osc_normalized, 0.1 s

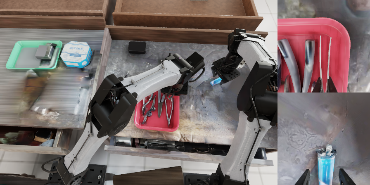R 449 -315 6, 1 0 -100, -84 -54 -1, 46. L 358 -97 28, 19 -3 -98, -5 -100 2, 10. Camera 10 0 704, 44 6 -90, 8 -100 -3

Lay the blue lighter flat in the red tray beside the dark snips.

[0.000, 0.000, 0.000, 0.000, 0.000, 0.000, 0.01, -0.001, -0.002, -0.009, 0.001, -0.008, 0.000, 1.00]
